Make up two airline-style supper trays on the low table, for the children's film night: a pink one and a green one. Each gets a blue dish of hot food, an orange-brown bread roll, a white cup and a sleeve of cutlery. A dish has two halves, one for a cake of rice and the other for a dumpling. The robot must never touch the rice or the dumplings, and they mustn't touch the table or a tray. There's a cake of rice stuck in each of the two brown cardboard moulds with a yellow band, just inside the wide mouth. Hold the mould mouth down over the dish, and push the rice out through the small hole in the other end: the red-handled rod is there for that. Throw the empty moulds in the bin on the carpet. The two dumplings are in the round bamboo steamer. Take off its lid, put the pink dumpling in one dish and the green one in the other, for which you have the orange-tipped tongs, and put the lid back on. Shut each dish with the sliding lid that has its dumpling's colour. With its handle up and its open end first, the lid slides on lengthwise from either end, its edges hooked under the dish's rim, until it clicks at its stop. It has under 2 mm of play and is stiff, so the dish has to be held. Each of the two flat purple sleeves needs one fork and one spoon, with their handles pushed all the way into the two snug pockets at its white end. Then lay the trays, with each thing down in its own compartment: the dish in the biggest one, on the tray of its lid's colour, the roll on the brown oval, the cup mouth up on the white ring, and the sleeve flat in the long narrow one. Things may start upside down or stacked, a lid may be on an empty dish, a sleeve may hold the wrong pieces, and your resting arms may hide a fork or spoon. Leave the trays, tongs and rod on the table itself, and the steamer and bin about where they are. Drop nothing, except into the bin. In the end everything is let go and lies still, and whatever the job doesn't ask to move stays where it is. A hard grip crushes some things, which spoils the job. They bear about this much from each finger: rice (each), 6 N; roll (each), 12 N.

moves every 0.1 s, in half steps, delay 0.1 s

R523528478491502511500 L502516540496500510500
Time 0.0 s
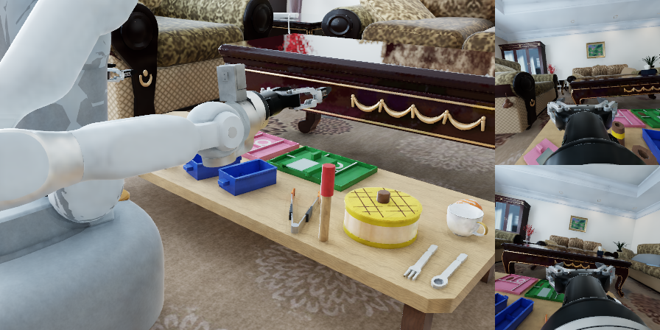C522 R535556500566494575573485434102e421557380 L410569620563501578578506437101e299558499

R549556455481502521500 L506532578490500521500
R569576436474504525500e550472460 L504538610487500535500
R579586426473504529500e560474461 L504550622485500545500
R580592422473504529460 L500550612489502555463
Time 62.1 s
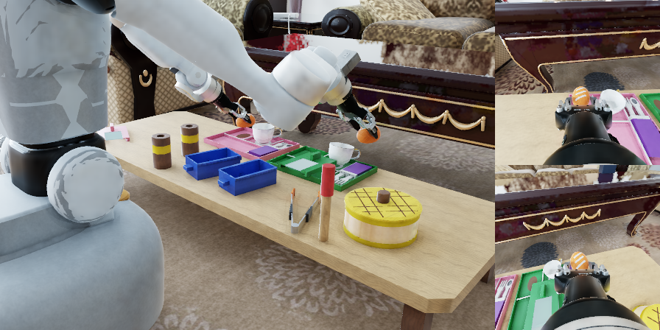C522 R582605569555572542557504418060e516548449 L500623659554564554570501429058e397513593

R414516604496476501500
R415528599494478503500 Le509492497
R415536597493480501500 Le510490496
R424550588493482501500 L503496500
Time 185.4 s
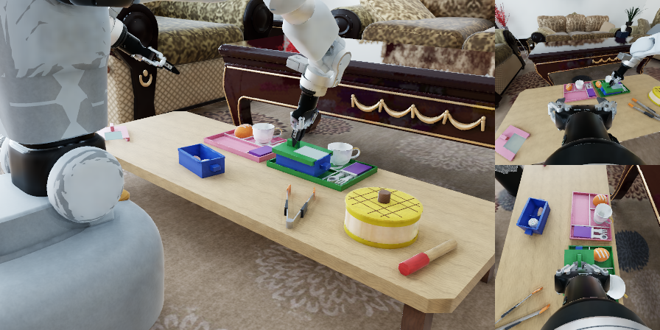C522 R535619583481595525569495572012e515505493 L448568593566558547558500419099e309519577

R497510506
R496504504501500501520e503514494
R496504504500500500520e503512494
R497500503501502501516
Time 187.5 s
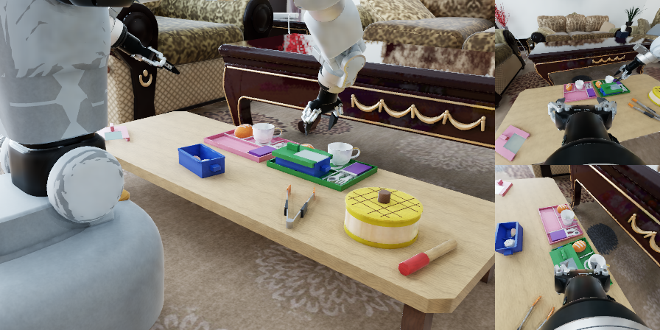C522 R552608580495586551595489529079e528503466 L448568593567558547558500419099e309519577

R523516497525558512514
R524518499525556512500
R531518498524554510500
R534516498520546509500
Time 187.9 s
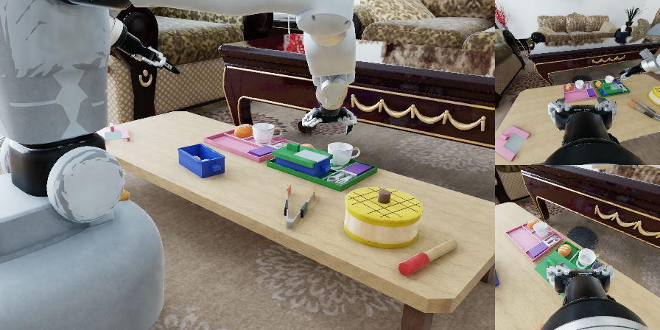C522 R560611580515576564598494484099e530512454 L448568593567558547558500419099e309519577

R535512499517536509500e492552480
R524506499510520504500e493534487
R509502497503506503500
R504496501
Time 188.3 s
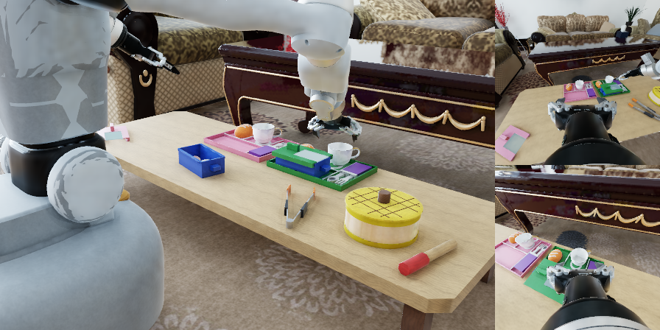C522 R565613579525571566593500464099e529520450 L448568593567558547558500419099e309519577

R504496501
R503498500
hold
hold
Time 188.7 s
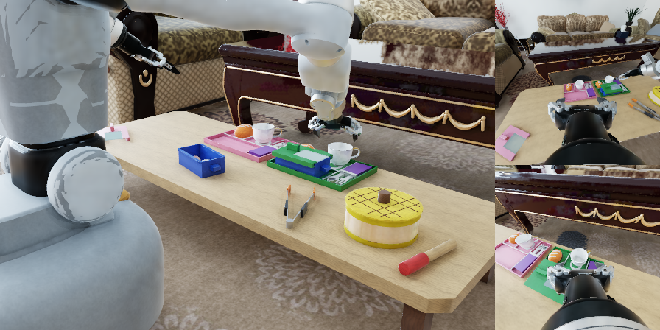C522 R566613579525571566593501464099e529520451 L448568593567558547558500419099e309519577

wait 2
R510516516
R517530531
R517538537
R518540533
R517538528
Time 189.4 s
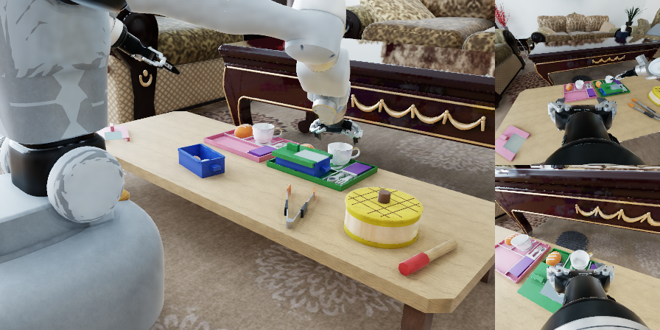C522 R568618586525570567593502464099e527524458 L448568593567558547558500419099e309519577

R515536524
R515532524
R515532524
R511524517
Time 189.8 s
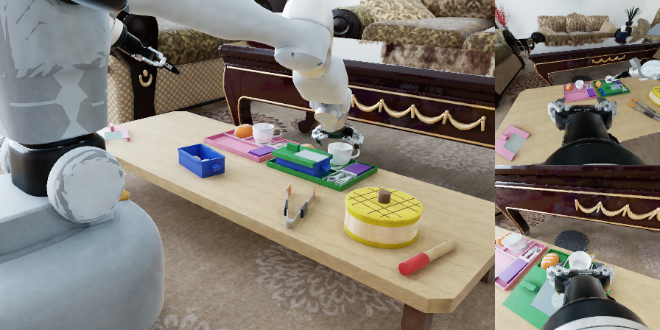C522 R570624592525571566593502464099e523528467 L448568593567558547558500419099e309519577

R508516506
R506508500499500499492
R499504501499500499492
R496502501499500499484
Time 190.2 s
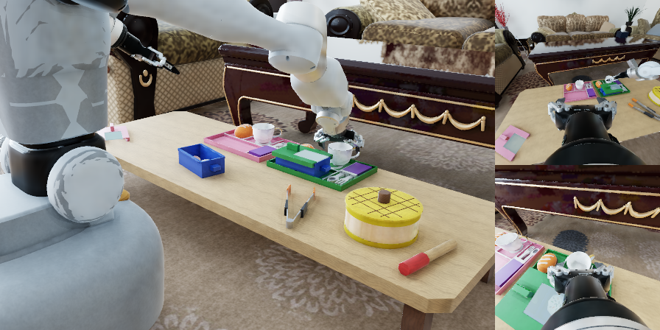C522 R572627593525571566593501463098e521530471 L448568593567558547558500419099e309519577

R496502501500498500484
R496502501500498500484
R500502500499500499484
R499502501500500500484
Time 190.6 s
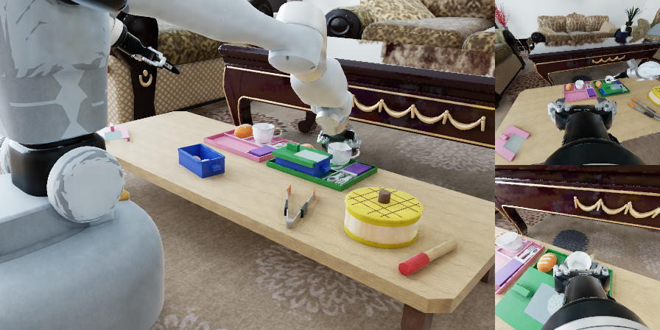C522 R572627593526571566593501463075e521530471 L448568593567558547558500419099e309519577

R499500501500500500484
R499500501500500500492
R499500501500500500492
R493494499500500500492
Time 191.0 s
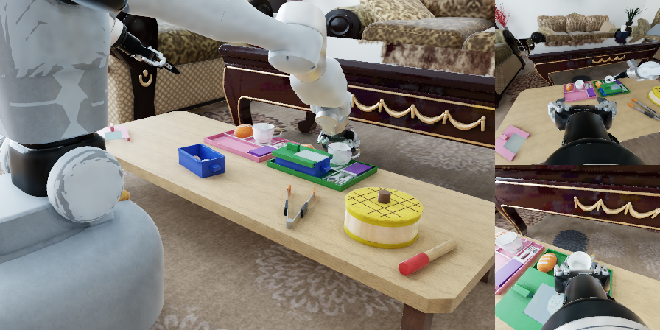C522 R572627593526571566593501463074e521530470 L448568593567558547558500419099e309519577

R487488496
R480490491
R479492490e509504469
R483500494e503510480
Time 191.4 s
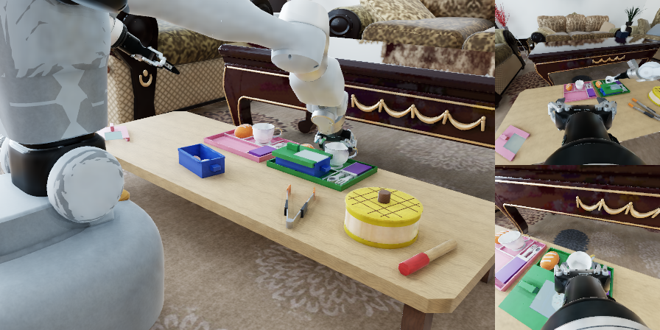C522 R569626592526571565593500463074e522529468 L448568593567558547558500419099e309519577

R490506498
R503502500503500500515
R504500499501500499515
R504500499500502500512
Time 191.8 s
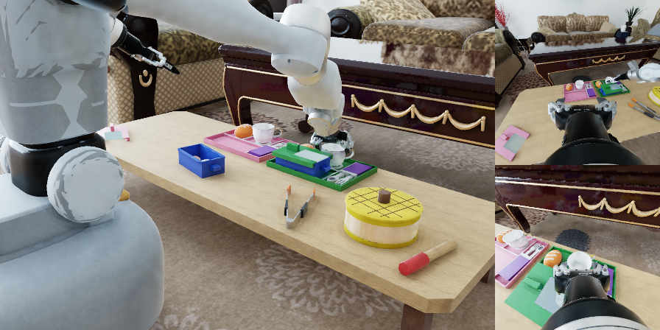C522 R567627591525571566593500464080e522531466 L448568593567558547558500419099e309519577

hold
hold
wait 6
R493476479 L487518535
R485454459 L475536572
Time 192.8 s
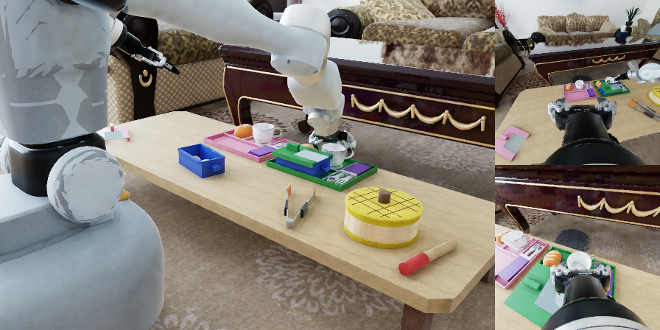C522 R567627590526571566593500463088e523530464 L448568593567557547557499418099e309518576

R475436454 L449556611503496503500
R464434460 L439564618
R428452461504488501500 L426572619501496507462
R394472463504480501500 L422572618500498508462
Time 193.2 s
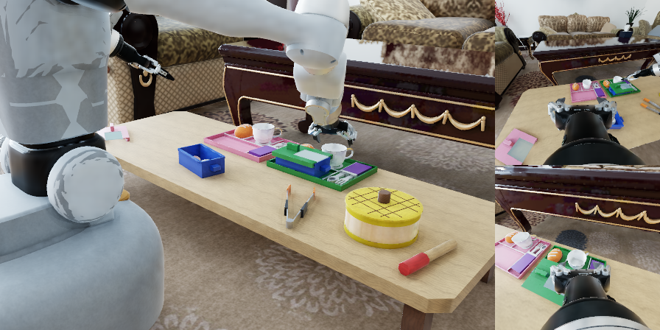C522 R563616580526571566593500463088e528524450 L440577612568557547557499418095e304504574

R369494466504468501500e499506431 L415572611497502511472
R360504469507462501500e495512438 L408570609497504514491
R362516470508456503512 L403568604496506518500
R360520477508448503512 L398570599493510521500
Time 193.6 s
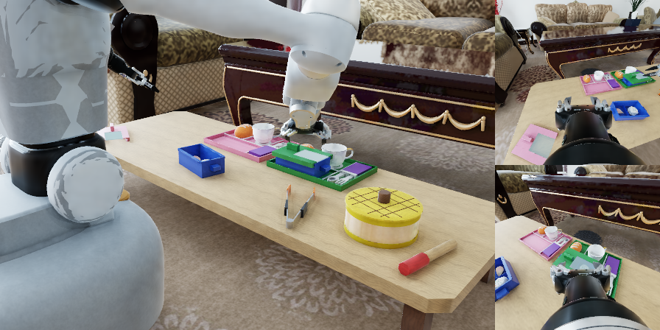C522 R539614573510567573599501485089e528524438 L425591632566563542553501415063e302498572

R367530476508444503508 L393568593491514525500
R373532479510442502500e493522499 L389566592488516528500
R377538480508446500500e491530511 L387562585488518528500
R376536487508450503500 L386556584490518527500
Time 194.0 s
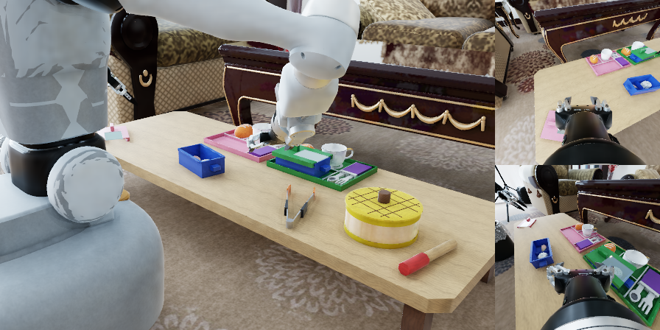C522 R511619569478562575596502526099e528525436 L405606647557578526540502408063e303501573

R379534487507458501500 L383554572491514520500
R386536483506466500500 L385552565493508513500
R398526482504474501500 L398546550496502510500e508548500
R415518485503482503500e489526506 L416538537e504538496
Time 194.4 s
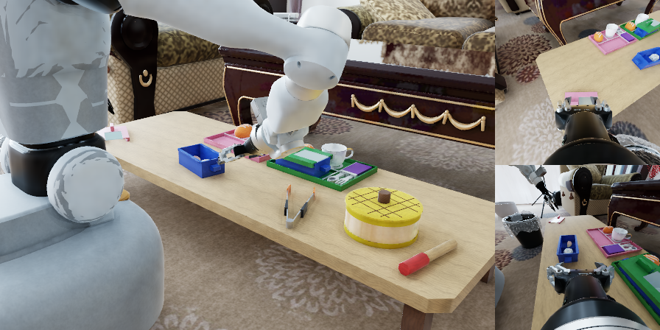C522 R488625566457558569585501552099e526530440 L383617659549586515529500404063e306512575

R452508491501490501500e493520499 L455520519
R479502498 L479510507
R497496503
L497504500
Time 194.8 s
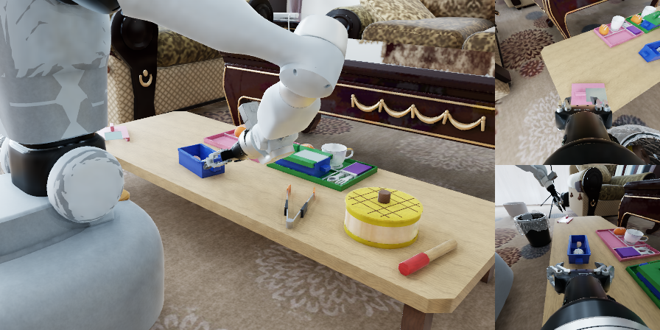C522 R480627564453557567582501557099e525533441 L375620662548587515530500405063e306516575

hold
hold
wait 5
R491512514 L508516500
R481522529 L518532502
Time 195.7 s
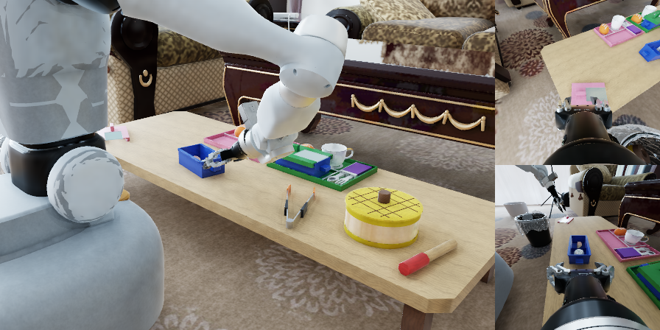C522 R479627565452557567582501558099e525534442 L375621662547587515530500405063e307517575

R477528531 L525538503
R484528527 L521534507
R487528524 L518530507
R487526524 L517530506
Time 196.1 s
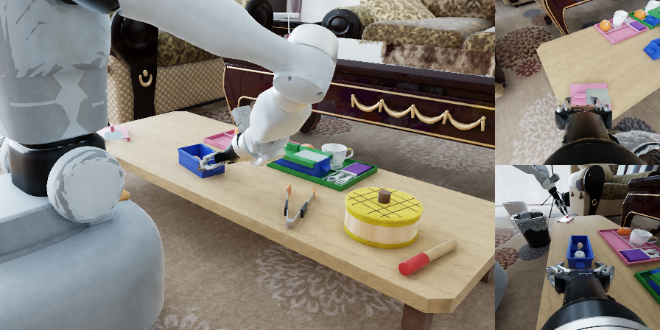C522 R474632571452557567582501558099e523538448 L379628663548587515530500405063e310525575

R491518517 L513520504
R497510508 L506512503
R501504504500502500460 L501504504500500500460
R501502501500500500460 L501502501500502500460
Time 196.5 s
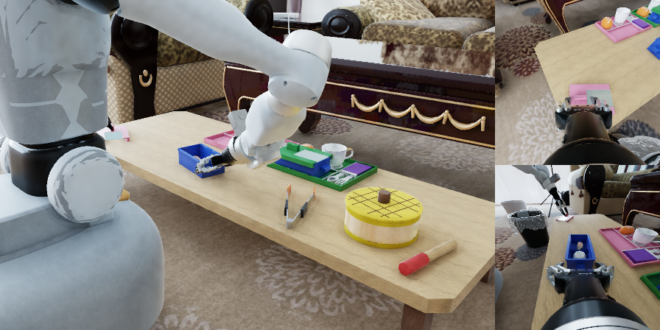C522 R473635574452557567582501558094e521540452 L381632664548587515530500405057e312529576

R500502500500500500460 L501498501500502500460
R501502499500500500460 L500498500500500500461
R501502499500500500460 L500498500500500500461
R501502499500500500460 L500498500500500500461
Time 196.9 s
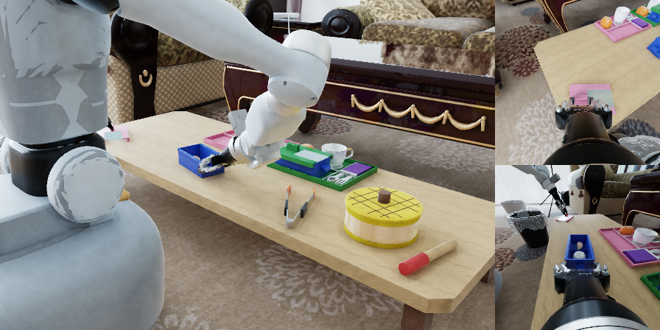C522 R473635574452557567582501558076e521540452 L381632664548587515529500404040e312529576

L500476500
L500454500
L525442509504496499490
L549448510506494500490
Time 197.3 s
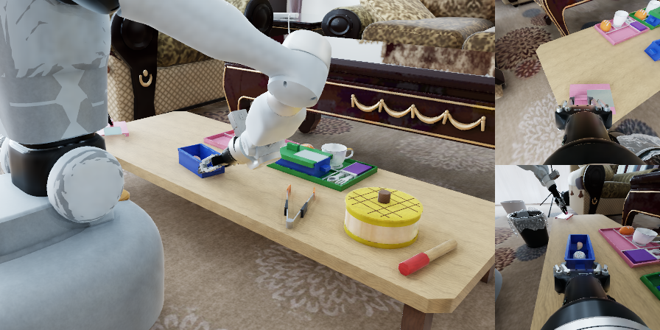C522 R473635574452557567582501558076e521540452 L381627664547587516531501405040e311526576

L593454493511492500490
L620454486516488499490
L638464452516490496490
L635476441516488496490
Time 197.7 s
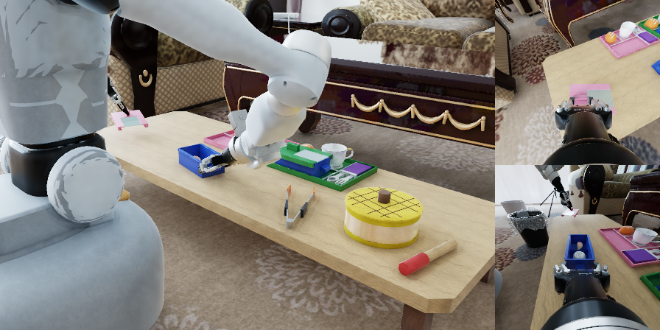C522 R473635574452557567582501558076e521540452 L398618665544585528540510409040e310526576

L628488422513488493490
L625490417510490490490
L614500405504492490490
L613502401499492487490
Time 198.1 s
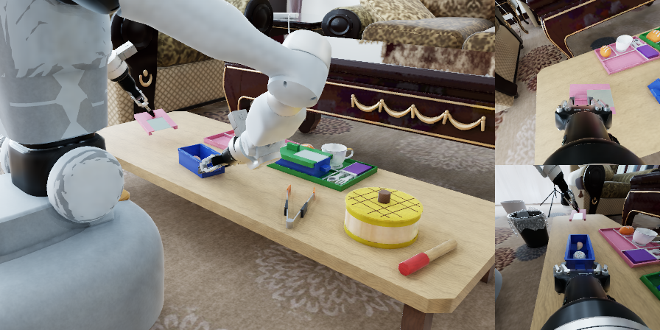C522 R473635574452557567582501558076e521540452 L422616651543581541550516415040e313535574

L590512395489492491490e532516516
L575518391480494497490e535494530
L541520407477496505490
L517522420474496508490
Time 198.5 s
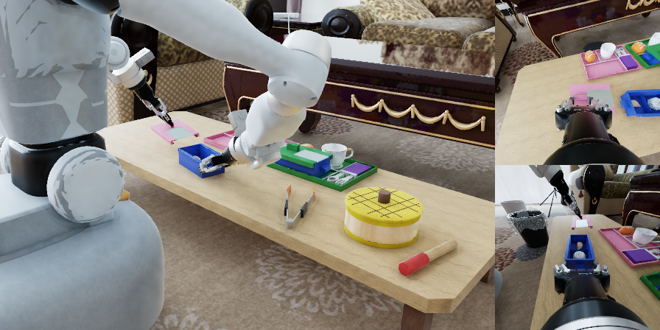C522 R473635574452557567582501558076e521540452 L438619630544583535556506417040e319540576

L503510463487498504490
L501500493
hold
hold
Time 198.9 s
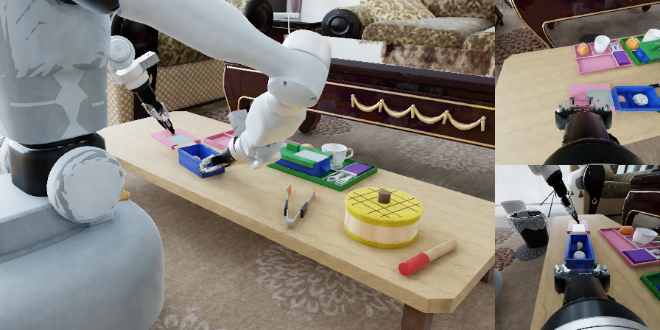C522 R473635574452557567582501558076e521540452 L439622623541587528557500418040e322537579

L501496501
L501496501
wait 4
L500502489499494501490
L499504476497488500490
L503504475496494499490
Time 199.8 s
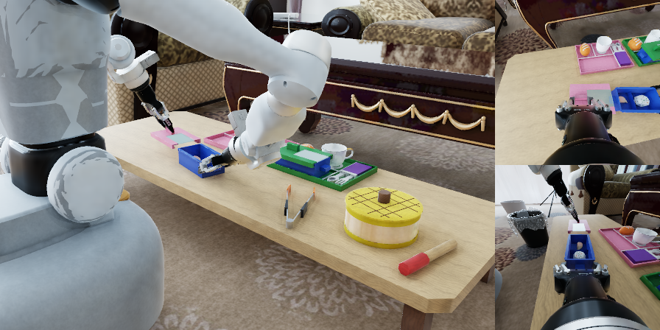C522 R473635574452557567582501558076e521540452 L439621623540587530559501419040e322537579

L503506480497498500490e505480514
L503504486499496501490e508476517
L502504484
L506502489
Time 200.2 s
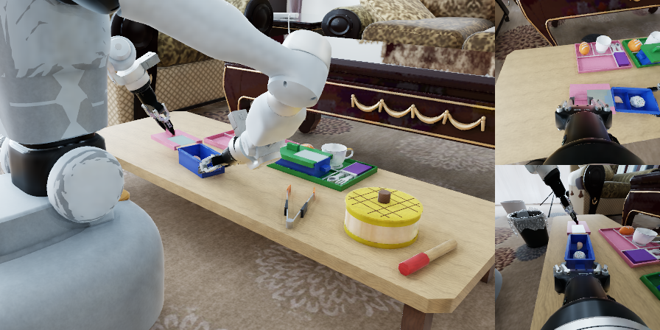C522 R473635574452557567582501558076e521540452 L440622619539587530562499422040e323535581

L507502493
L506502497e507480513
L503502497500502500490e507472516
L500500503
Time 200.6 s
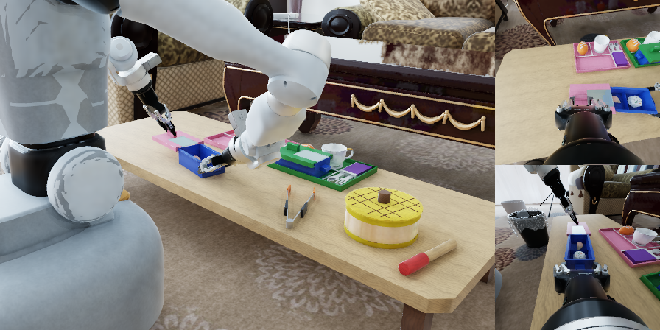C522 R473635574452557567582501558076e521540452 L441622618539587530562499421040e324534582

L504502501500504500490
L507502499500506500490
L510502496500508500490
L511502494500508500490e511482514
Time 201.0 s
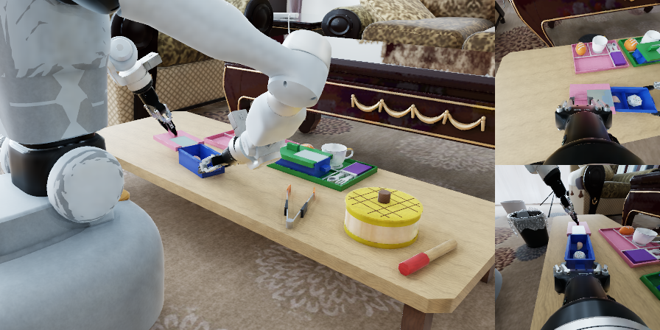C522 R473635574452557567582501558076e521540452 L442622618540587529559499419040e325532583

L509502497e510482513
hold
hold
hold
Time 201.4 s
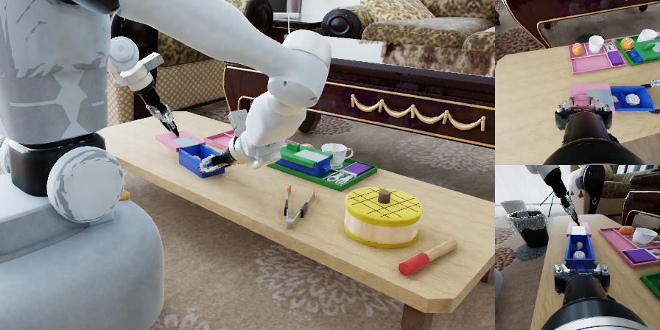C522 R473635574452557567582501558076e521540452 L444622617541587528557499418040e326530585

L506500489
L516500476
L526498464
L530498457
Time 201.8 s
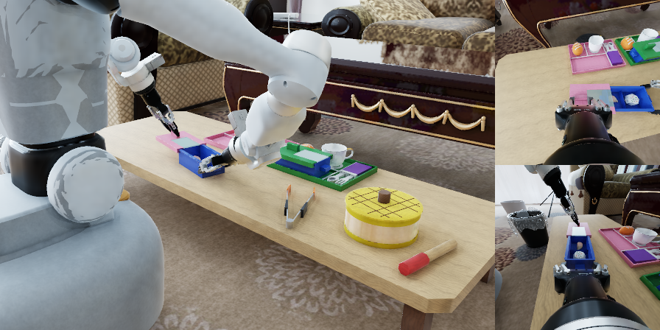C522 R473635574452557567582501558076e521540452 L444622616540587529558501418040e327530585

L536500445e528504512
L537500444e531502515
L535500447
L536500445
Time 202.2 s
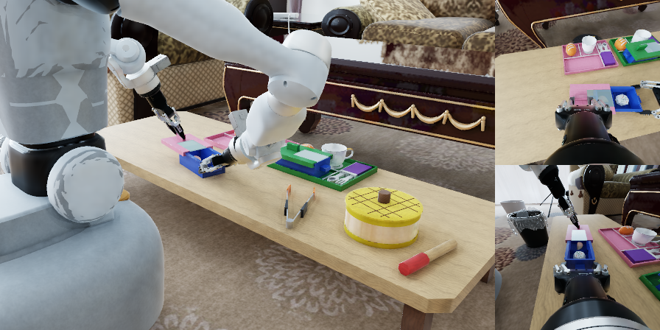C522 R473635574453557567582501558076e521540452 L450622607540587529558500418040e332532587

L535500447
L535500447
L523500464e524498510
L520500466e524492510
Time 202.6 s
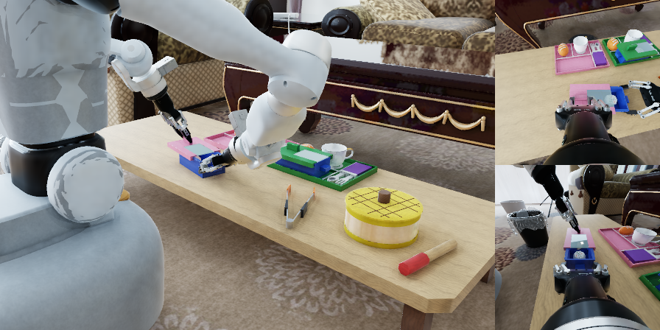C522 R473635574453557567582500558076e521540452 L456622599541587528557500418040e337536587

L519500471
L522500465
L514500475
L512500480
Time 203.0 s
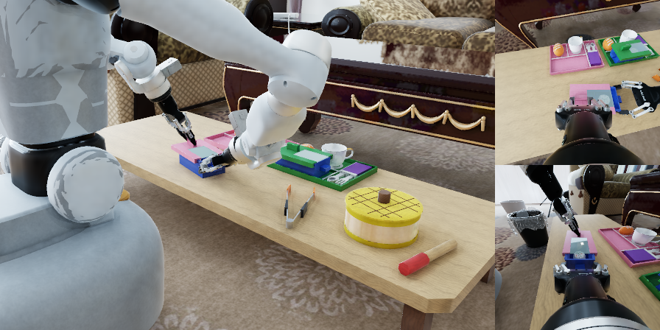C522 R473635574453557567582500558076e521540452 L460621594541587528557500418040e342536589

L512500478e517492509
L512500478e518490510
L512498480
L512500480
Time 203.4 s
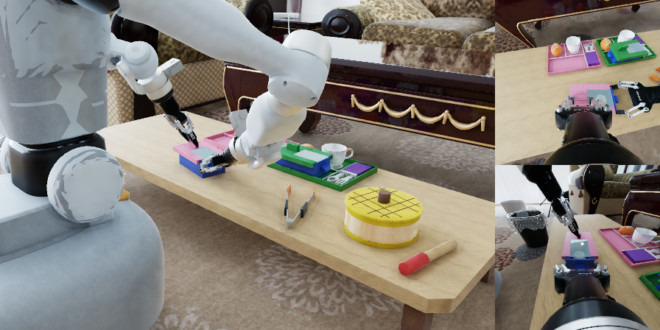C522 R473635574453557567582500558076e521540452 L461621592541587528557500418040e344535590

L513500479
L509500483
L506500489
L506500489e507492504
